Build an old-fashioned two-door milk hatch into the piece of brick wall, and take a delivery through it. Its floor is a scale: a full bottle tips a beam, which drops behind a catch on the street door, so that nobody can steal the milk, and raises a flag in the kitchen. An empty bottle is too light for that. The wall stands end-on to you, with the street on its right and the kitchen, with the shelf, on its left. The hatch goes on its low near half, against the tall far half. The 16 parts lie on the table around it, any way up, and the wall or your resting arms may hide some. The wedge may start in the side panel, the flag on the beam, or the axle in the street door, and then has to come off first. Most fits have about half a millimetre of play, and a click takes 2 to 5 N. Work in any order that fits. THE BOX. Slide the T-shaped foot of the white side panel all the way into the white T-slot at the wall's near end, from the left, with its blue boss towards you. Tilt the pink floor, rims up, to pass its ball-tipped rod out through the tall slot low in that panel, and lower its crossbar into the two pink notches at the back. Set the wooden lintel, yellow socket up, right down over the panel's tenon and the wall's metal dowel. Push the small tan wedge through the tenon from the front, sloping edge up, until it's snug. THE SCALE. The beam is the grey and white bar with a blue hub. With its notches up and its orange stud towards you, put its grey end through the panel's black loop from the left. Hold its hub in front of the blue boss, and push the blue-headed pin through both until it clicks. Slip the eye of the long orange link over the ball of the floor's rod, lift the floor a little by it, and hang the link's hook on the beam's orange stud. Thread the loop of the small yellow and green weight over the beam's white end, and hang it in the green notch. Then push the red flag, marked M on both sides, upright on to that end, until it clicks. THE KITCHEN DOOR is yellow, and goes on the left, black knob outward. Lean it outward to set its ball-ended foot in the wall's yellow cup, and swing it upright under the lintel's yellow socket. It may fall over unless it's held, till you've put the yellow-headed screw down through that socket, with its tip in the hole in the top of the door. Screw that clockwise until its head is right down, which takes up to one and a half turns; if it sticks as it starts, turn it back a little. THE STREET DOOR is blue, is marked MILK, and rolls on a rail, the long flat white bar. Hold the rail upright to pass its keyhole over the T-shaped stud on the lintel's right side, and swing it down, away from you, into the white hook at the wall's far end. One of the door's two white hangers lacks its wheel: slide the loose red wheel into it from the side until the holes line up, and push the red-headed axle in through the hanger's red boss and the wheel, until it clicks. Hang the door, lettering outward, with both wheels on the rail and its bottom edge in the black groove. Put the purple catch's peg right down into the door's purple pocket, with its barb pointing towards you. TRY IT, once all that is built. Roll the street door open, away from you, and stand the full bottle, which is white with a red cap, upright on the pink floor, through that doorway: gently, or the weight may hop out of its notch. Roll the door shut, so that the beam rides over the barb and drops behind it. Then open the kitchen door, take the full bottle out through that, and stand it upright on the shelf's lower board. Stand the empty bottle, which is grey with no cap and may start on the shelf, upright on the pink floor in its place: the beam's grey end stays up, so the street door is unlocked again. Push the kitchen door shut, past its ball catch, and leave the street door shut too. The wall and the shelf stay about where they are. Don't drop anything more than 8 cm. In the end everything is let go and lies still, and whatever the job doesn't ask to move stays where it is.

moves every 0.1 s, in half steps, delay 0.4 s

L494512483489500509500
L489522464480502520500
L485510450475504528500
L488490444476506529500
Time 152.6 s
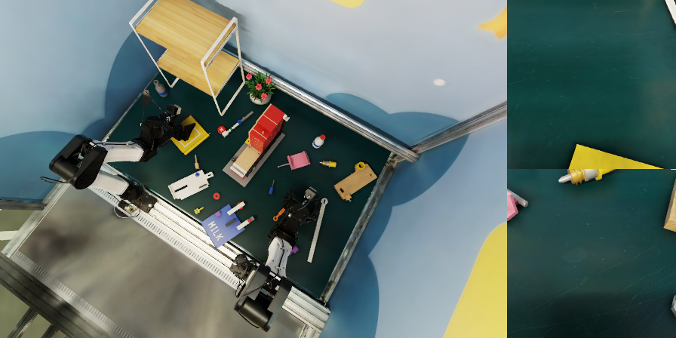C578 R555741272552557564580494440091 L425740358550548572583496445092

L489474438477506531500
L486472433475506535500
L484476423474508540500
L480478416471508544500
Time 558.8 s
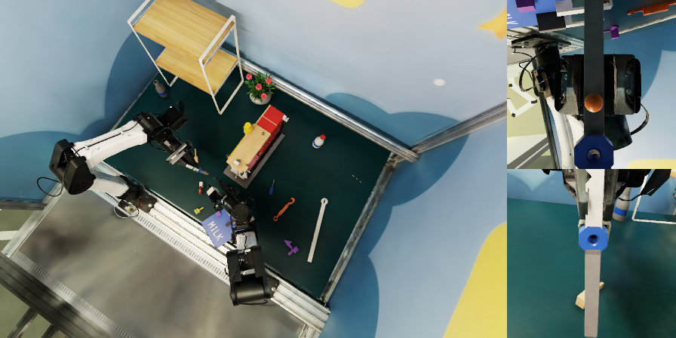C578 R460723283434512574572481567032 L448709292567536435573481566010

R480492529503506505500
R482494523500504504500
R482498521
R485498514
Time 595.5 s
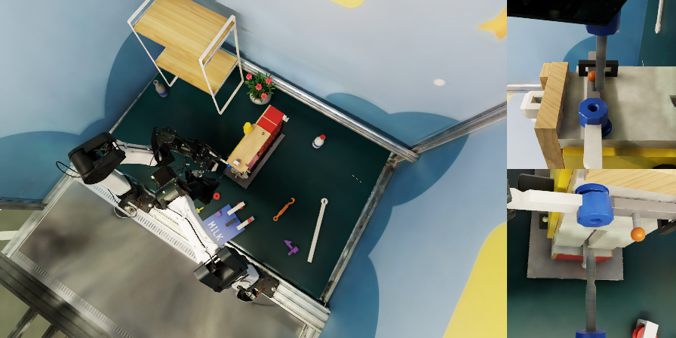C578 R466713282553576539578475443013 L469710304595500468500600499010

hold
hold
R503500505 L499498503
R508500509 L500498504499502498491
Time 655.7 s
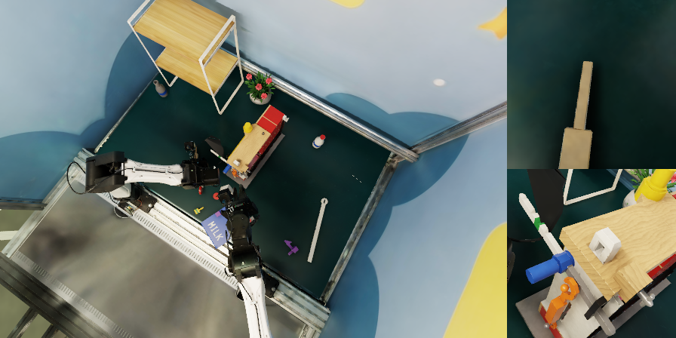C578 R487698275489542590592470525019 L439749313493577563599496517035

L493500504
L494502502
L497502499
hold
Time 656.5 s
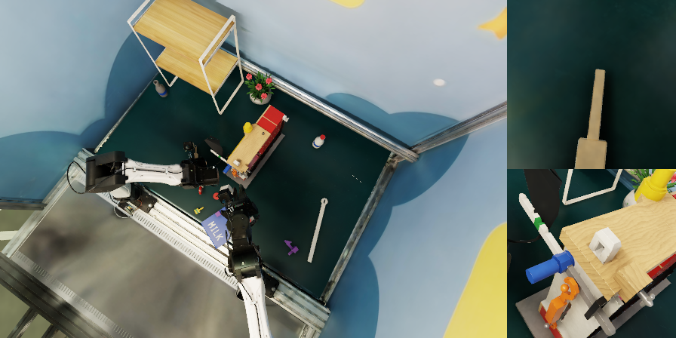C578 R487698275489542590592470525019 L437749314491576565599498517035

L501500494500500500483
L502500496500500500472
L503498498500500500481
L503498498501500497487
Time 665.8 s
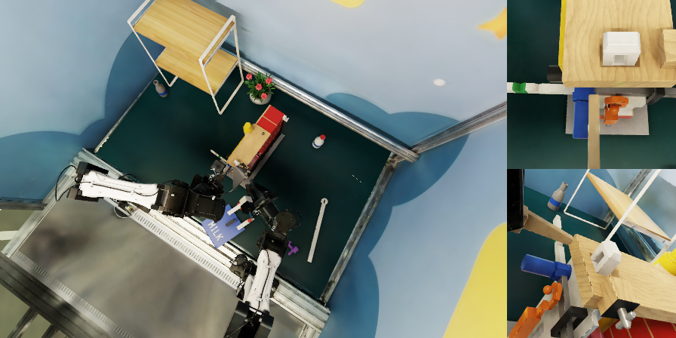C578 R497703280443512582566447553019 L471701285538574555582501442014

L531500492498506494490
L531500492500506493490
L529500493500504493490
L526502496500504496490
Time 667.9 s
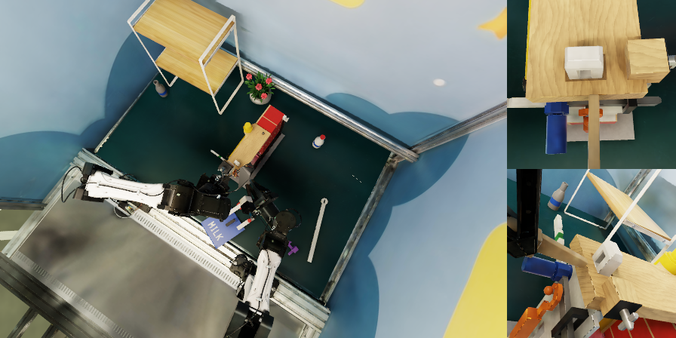C578 R497703280443512582566447553019 L476701284541574553579500439014

L510486520505494492490
L510486520505494492490
L507488515505492492490
L504488510505492492490
L500490507505492492490
L497488502505492492490
L494484499505492492490
L494486499506492494490
L495486503506492494490
L492488503505494497490
L486498500
L483500499
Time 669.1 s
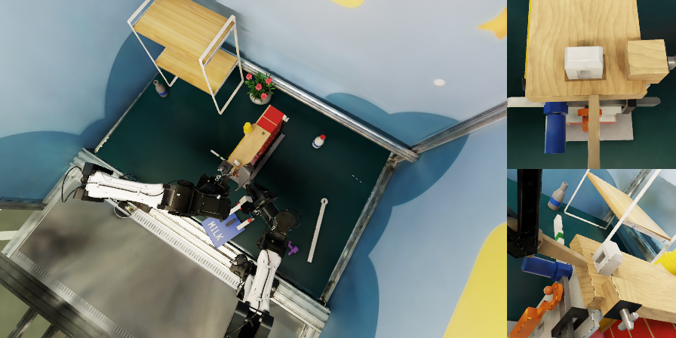C578 R497703280443512582566447553019 L477701284542574553580499440014

L483502499500496504490
L483502499502498506490
L485502498
L490502499
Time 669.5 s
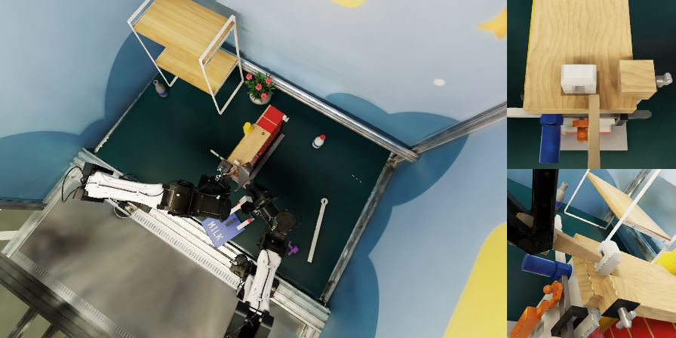C578 R497703280443512582566447553019 L478699285543571555581497441014

L493500500
hold
hold
hold
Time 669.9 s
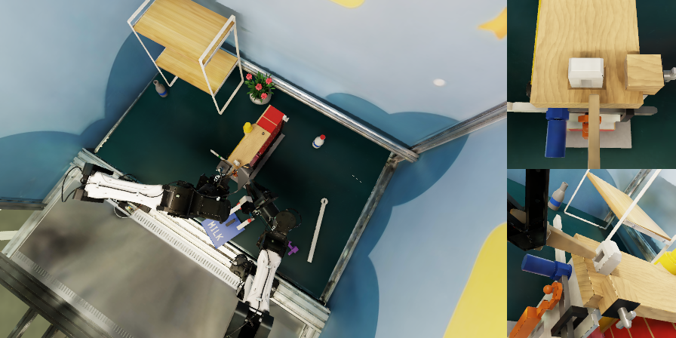C578 R497703280443512582566447553019 L477699284542571556581498442014

hold
hold
hold
hold
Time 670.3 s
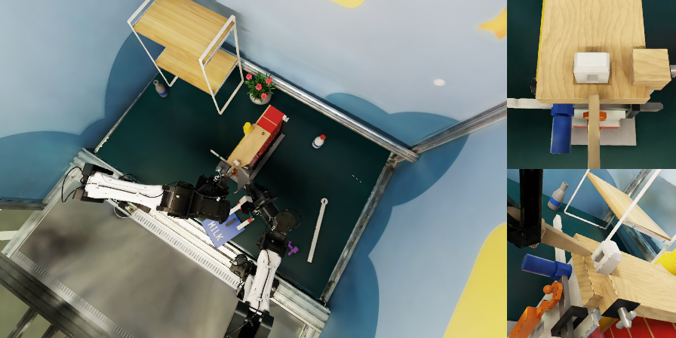C578 R497703280443512582566447553019 L476700284541572557581500442014

hold
L500498504
L501500509497500499490
L504500514
L508500516
L510500515
L508500512
L509500506
L507502503
L507502503
L507504503
L505504504
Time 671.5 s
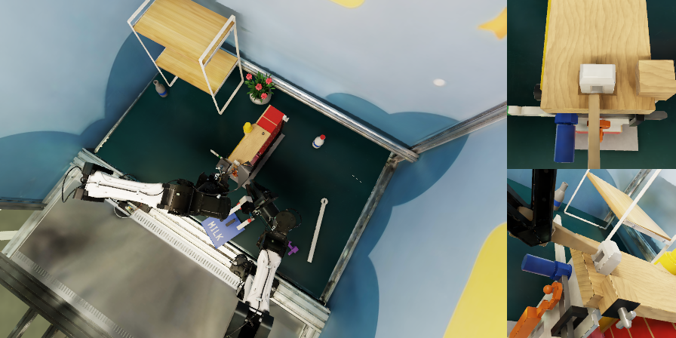C578 R497703280443512582566447553019 L476699286540572557582500443014

L504502502
L503502501
hold
hold
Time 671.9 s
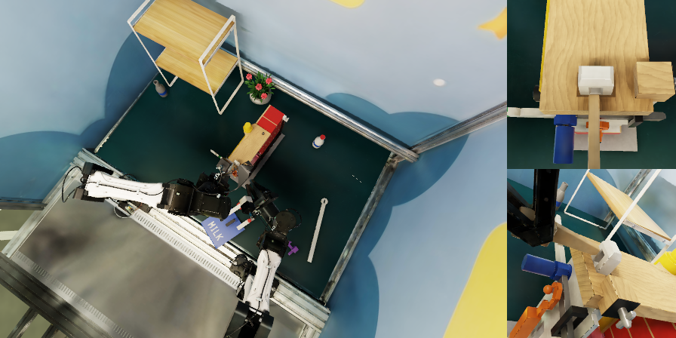C578 R497703280443512582566447553019 L476699286541571557582499442014

hold
hold
hold
L503502505
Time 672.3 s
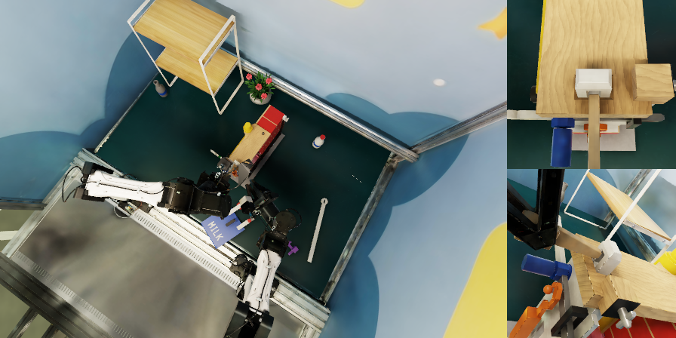C578 R497703280443512582566447553019 L477699286541572555581499442014

L506502510
L508504509
L509504511
L510504512
L510504512
L511504514
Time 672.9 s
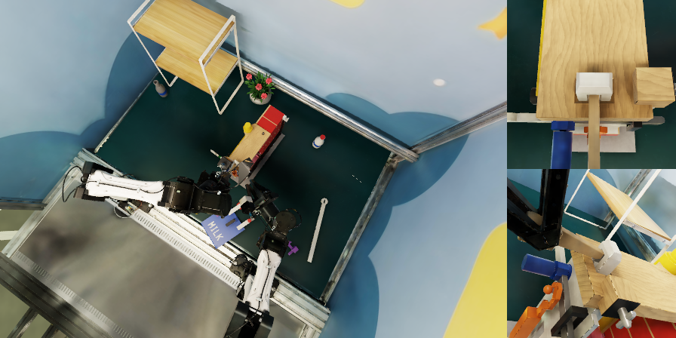C578 R497703280443512582566447553019 L477699287541572555581498442014

L512504516
L511504514
L509504511
L507502507
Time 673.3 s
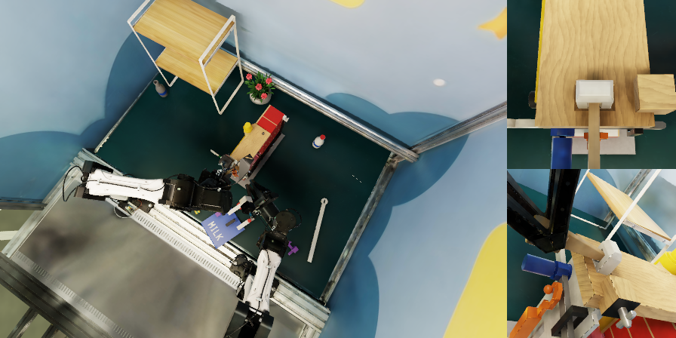C578 R497703280443512582566447553019 L478700288541573554581498441014

L506502506
L506502506
L506502506
L506502506
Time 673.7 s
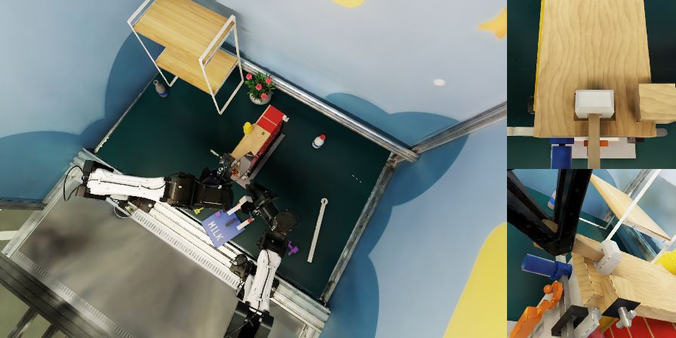C578 R497703280443512582566447553019 L479700289542573554581498441014

L503502505
hold
hold
hold
L503502505501498502490
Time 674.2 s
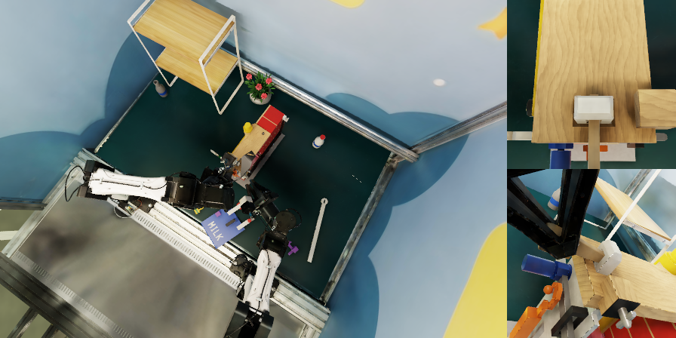C578 R497703280443512582566447553019 L479700290541573554581498441014

L507502507
L509502511
L509502514
L505500508
L504500502
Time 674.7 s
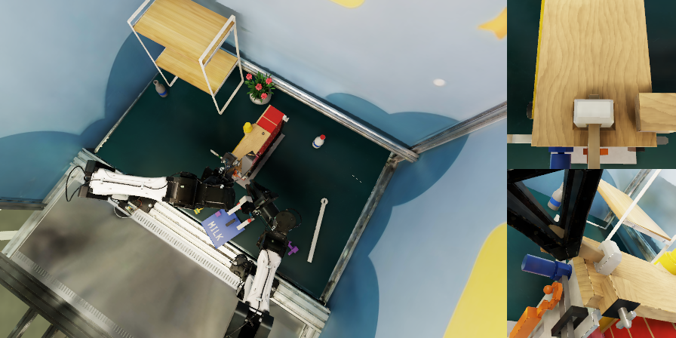C578 R497703280443512582566447553019 L480700290541573555581498442014

hold
hold
hold
L502498499496500500490
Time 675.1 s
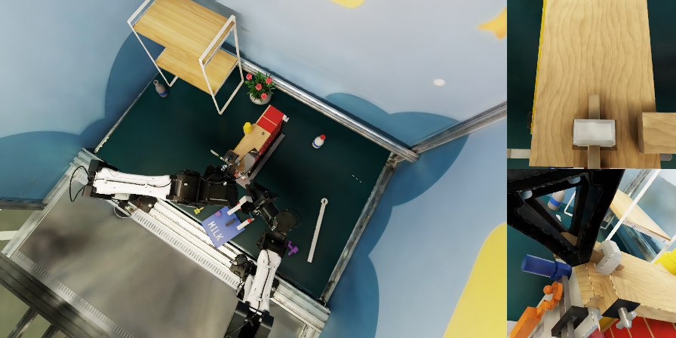C578 R497703280443512582566447553019 L481701292540572556582499443014

L503498501494496502490
L506498498497498499490
L508498495501500494490
L503500498501504494490
L500502500500506496490
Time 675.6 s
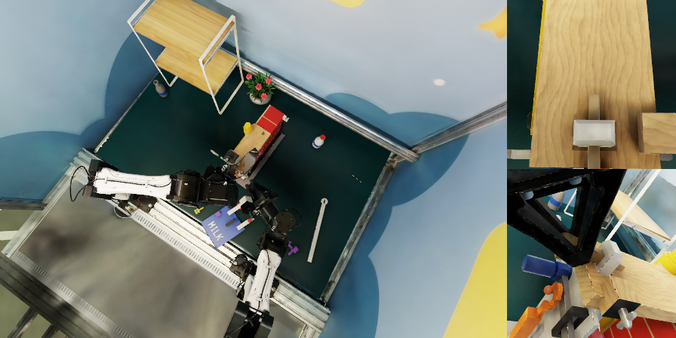C578 R497703280443512582566447553019 L481700292540573556582500443014

L500502500498504497490
L502500499496500498490
hold
hold
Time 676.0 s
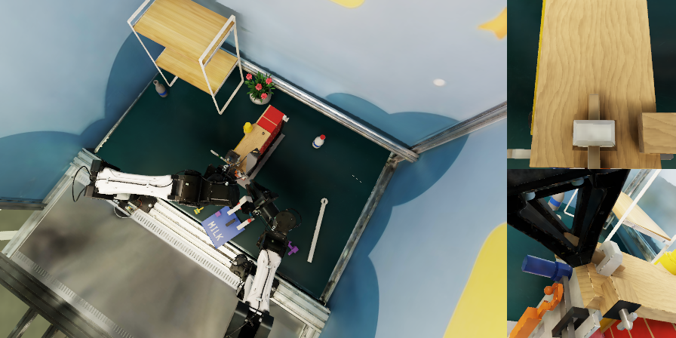C578 R497703280443512582566447553019 L481700292539573556582501442014

L502500499
L503500501
L500500500500500500490
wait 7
L500500500500500500514
L501500502500500500512
L501500502500500500511
L498502497
L496502493
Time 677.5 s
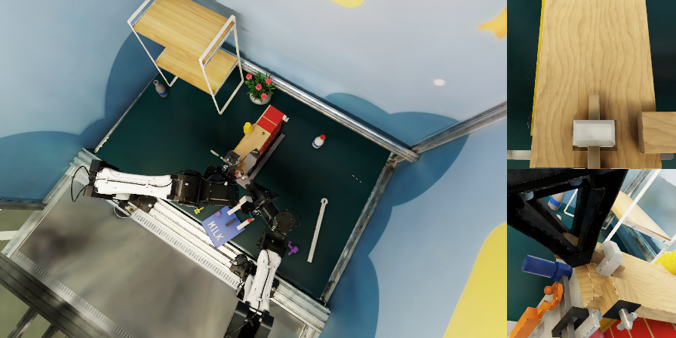C578 R497703280443512582566447553019 L481700292539573556581501442014

L496502493
L495502496
L496502498
L496502498
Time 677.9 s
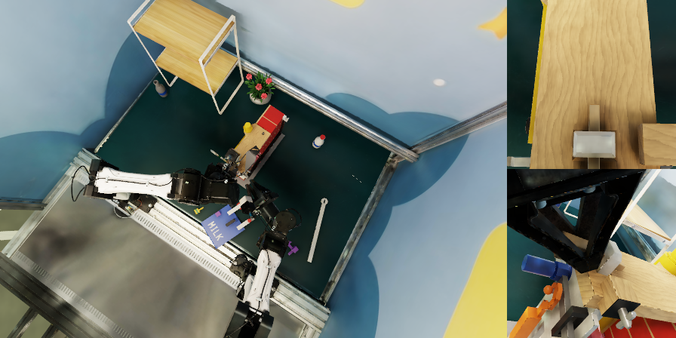C578 R497703280443512582566447553019 L482700294540572556582499443025

L496502498
L496502498
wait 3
L479486482500500504500
L459472465499498510500
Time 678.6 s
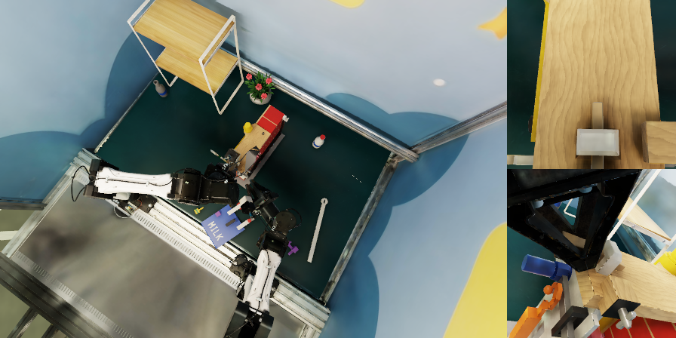C578 R497703280443512582566447553019 L481700294539573557582500443025

L457468466498496508500
L449478457490498511500
L439496453486498516500
L436502448482500516500
L437512438476504518500
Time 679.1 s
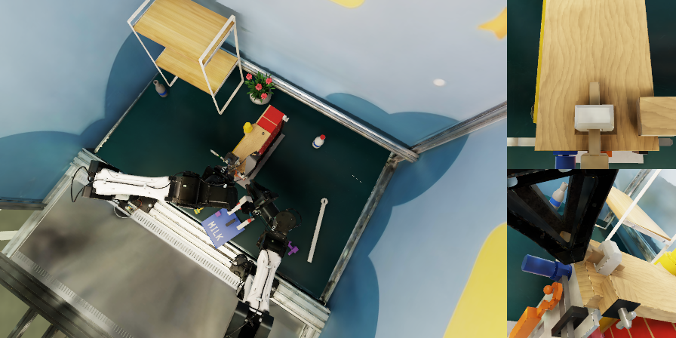C578 R497703280443512582566447553019 L479698289538574555580503441025

L436522436471506518500
L435524439471508518500
L431534440469510522500
L428542439467512526500
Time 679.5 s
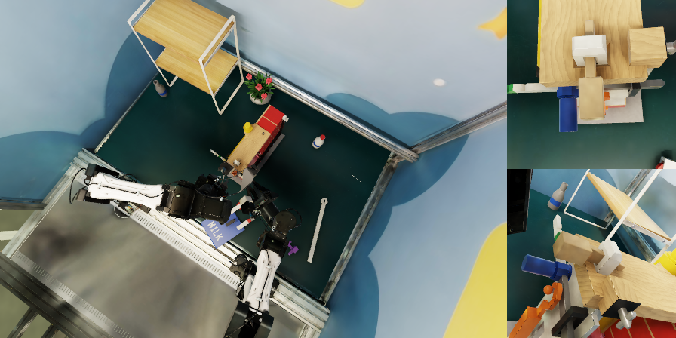C578 R497703280443512582566447553019 L473698281533579551578506438025

L438538451470510524500
L441544459469512526500
L441548464467516530500
L442556468463520535507
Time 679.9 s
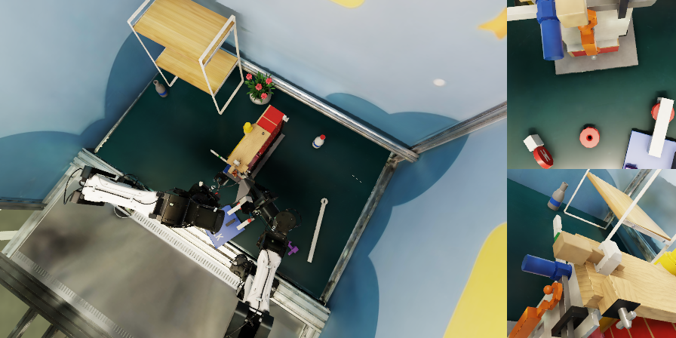C578 R497703280443512582566447553019 L466702271528588538573506432025

L444556472461522536507
L448556478459520536508
L450556482459520536505
L464540485469514526500
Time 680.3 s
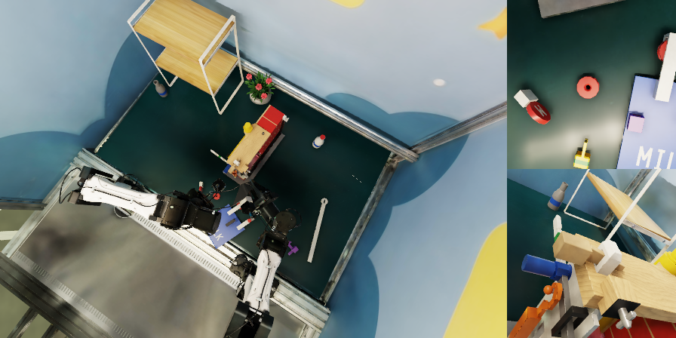C578 R497703280443512582566447553019 L459709265519595525569506428025

L468540487473512524500
L469542489478510526500
L466550495479508527500
L470542498484506524500
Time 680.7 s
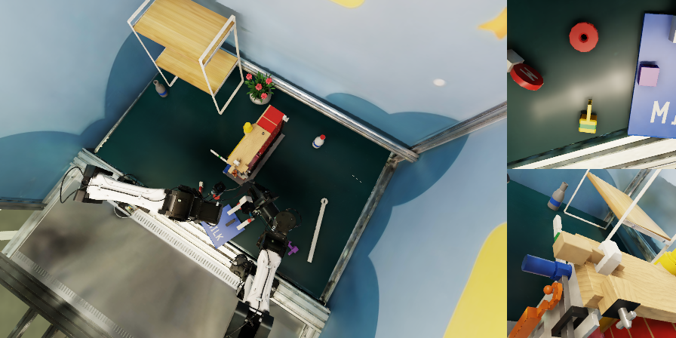C578 R497703280443512582566447553019 L452718261502600505560503420035

L473536498485504521507
L477530501488502519507
L475530502488502519500
L473532503491500520500
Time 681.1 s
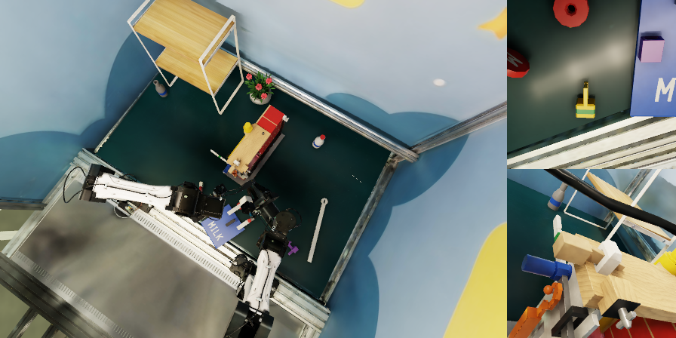C578 R497703280443512582566447553019 L449722260493600495555500416035

L473532503491500520500
L473530503491500520500
L474526504493500519500
L477520505495498515500
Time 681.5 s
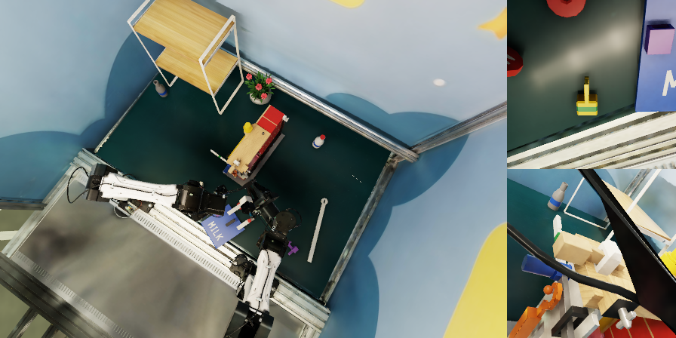C578 R497703280443512582566447553019 L448725260488599491553499415041

L479516504496498512500
L479514504496496512500
L479512504498496511500
L480512506498496511500
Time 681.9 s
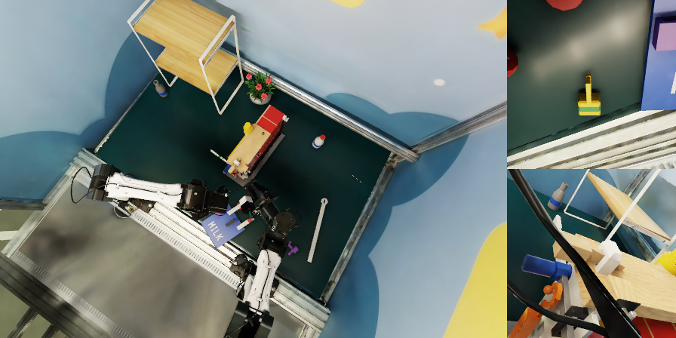C578 R497703280443512582566447553019 L447728260483598488551499414041

L483510504499496510500
L489506502500498507500
L491502501
L493500500
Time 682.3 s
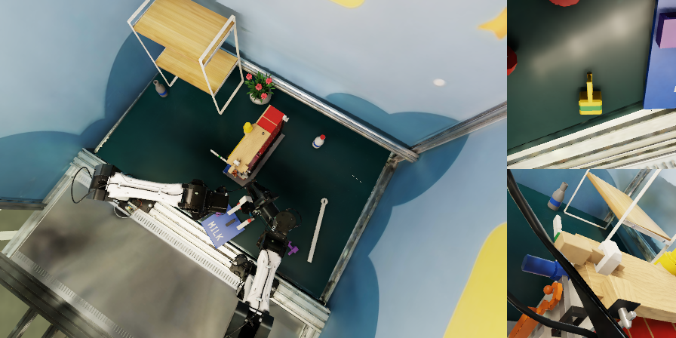C578 R497703280443512582566447553019 L446728260481597488551499414041

L496500500
hold
hold
hold
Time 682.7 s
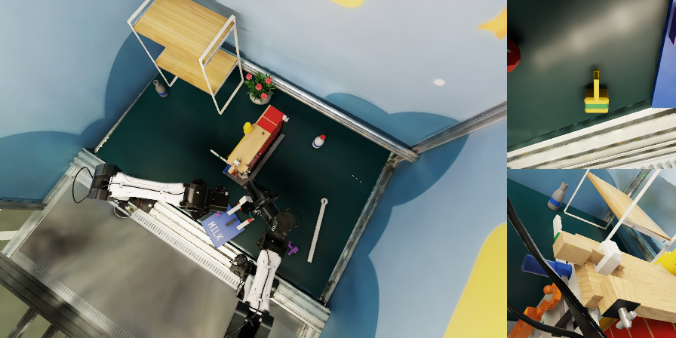C578 R497703280443512582566447553019 L445729260479597487552500415041

L506528491498500494500
L513556483497500488500
L516554480496500486500
L520550480496498483500
L521544477496500483500
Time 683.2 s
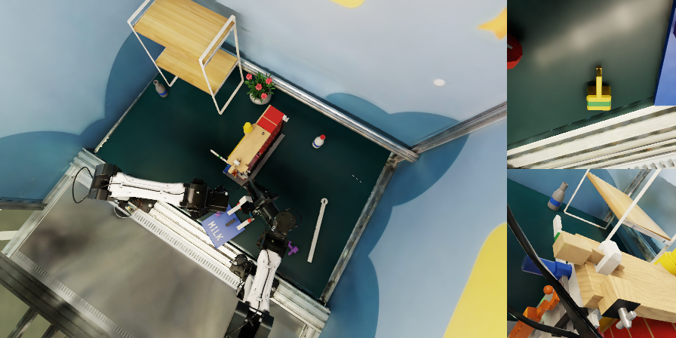C578 R497703280443512582566447553019 L444729260478597487552500415041

L511546476498500489500
L513530480498500489500
L514524484499500491500
L509524487498500494500
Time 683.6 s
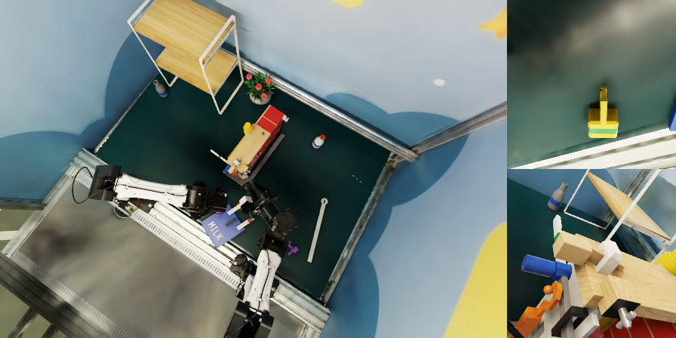C578 R497703280443512582566447553019 L442738260477596486552500415041

L501524487
L500522488
L502518489500500496500
L505516490
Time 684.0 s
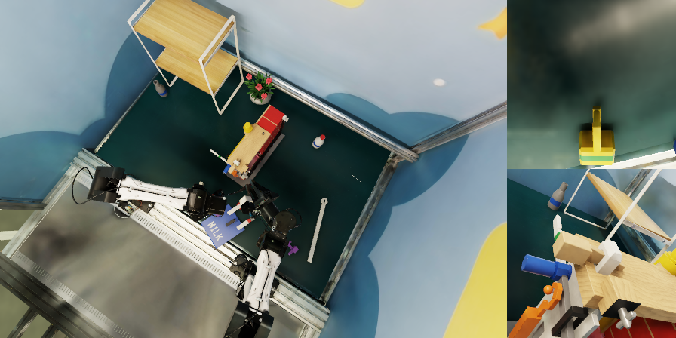C578 R497703280443512582566447553019 L441744258478597486552499415041

L505516490501500497500
L502518489
L505514490
L506510491
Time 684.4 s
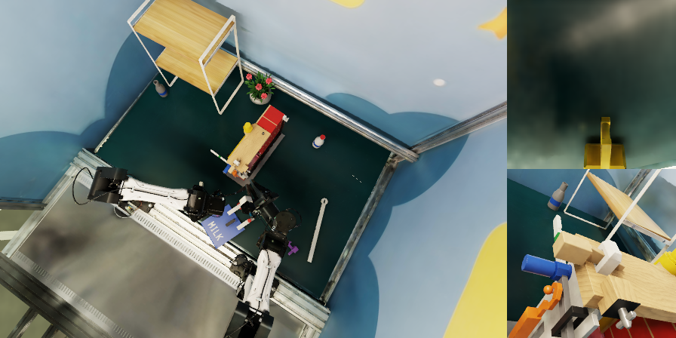C578 R497703280443512582566447553019 L439747258477596486552500415041

L511504491
L511502491
L509502492
L509502492
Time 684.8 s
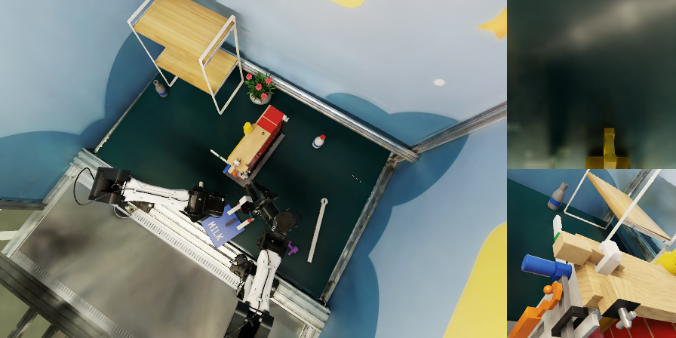C578 R497703280443512582566447553019 L438749257476596486552501414041

L507502493
L507502496
hold
hold
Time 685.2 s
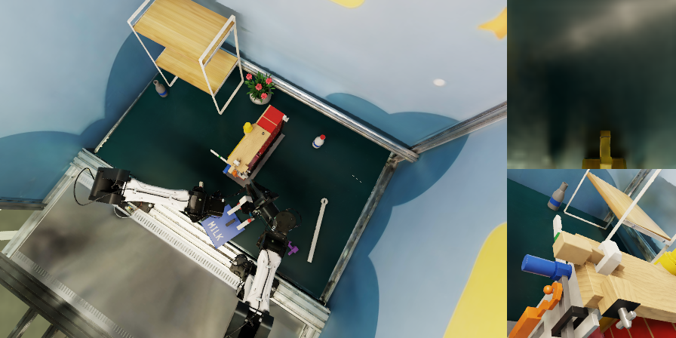C578 R497703280443512582566447553019 L438750257477596486552500414041

hold
hold
hold
L500498500500500500480
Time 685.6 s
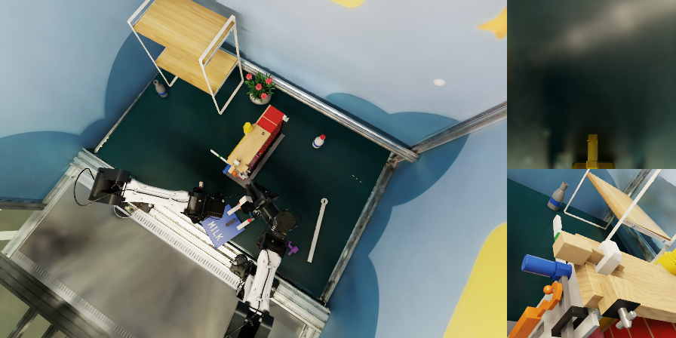C578 R497703280443512582566447553019 L439750256478597486552500415041

L500498500500502500480
L500498500500500500467
L500498500500502500478
L500498500500502500481
L500498500500500500481
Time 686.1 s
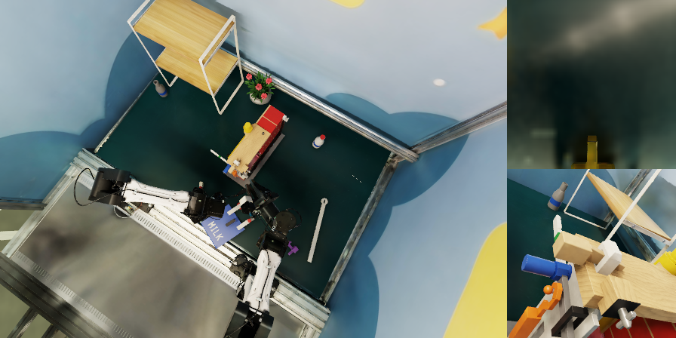C578 R497703280443512582566447553019 L439750256478597486552500415028

L500498500500500500481
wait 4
L498470511506500498490
L495442522514498496490
L509434540524496482490
L522434553532494468490
L526440564538492459490
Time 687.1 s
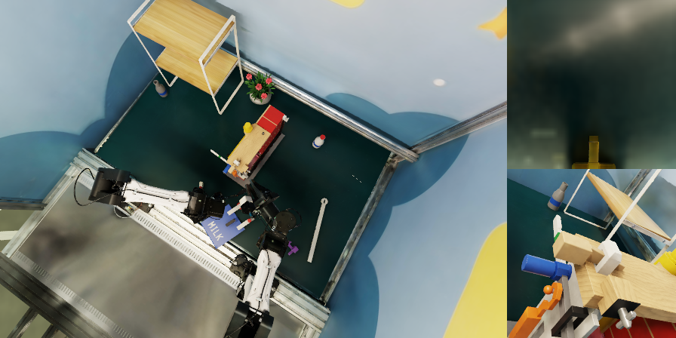C578 R497703280443512582566447553019 L439750256478597486552500415020

L526450571541490457490
L524460575543488456490
L525462577544488453490
L529460576543488452490
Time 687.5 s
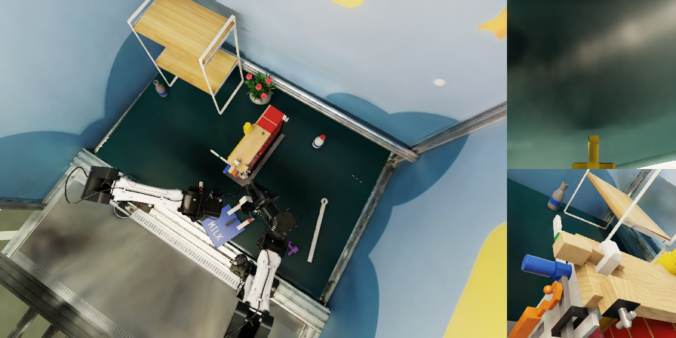C578 R497703280443512582566447553019 L441742260485599495553504415020

L533456574544488451490
L535452575543488449490
L537452576543486449490
L537450576543486449490
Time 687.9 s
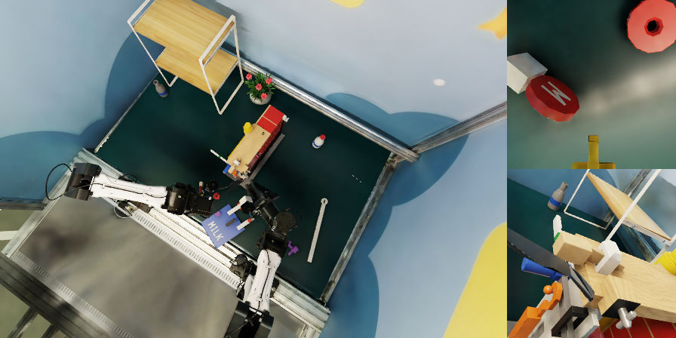C578 R497703280443512582566447553019 L442738269500599512556509418020

L538446575542486447490
L538442575544486446490
L538438575544488446490
L537434576546488445490
